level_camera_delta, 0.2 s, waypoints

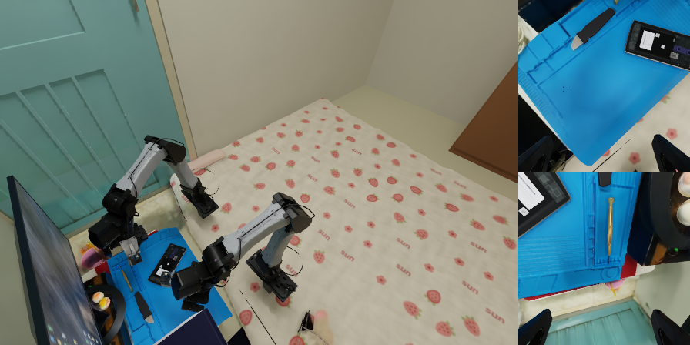R -487 851 401, -32 94 -11, -73 -32 -61, 94. L -216 846 254, -49 87 2, 4 0 100, 94. Camera 997, 0 74 67, 100 0 0

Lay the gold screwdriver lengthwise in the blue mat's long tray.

R500496499498500500501 L500500500500500500501
